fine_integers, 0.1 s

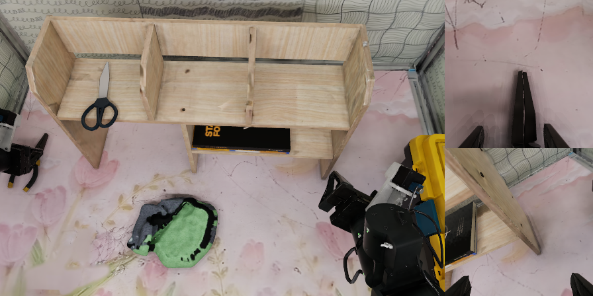R 298 -266 201, 88 -4 -46, -26 -88 -41, 91. L 457 482 25, 64 -16 -75, -22 -97 2, 53. Camera 57 -38 819, 46 3 -89, 2 -100 -2
29795,-26581,20105,-24285,6544,-14879,9120,45669,48201,2484,28351,-3081,10575,5321

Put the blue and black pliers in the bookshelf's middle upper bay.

29799,-26586,20118,-24281,6548,-14886,9120,46287,48063,1570,28550,-2986,10606,5390
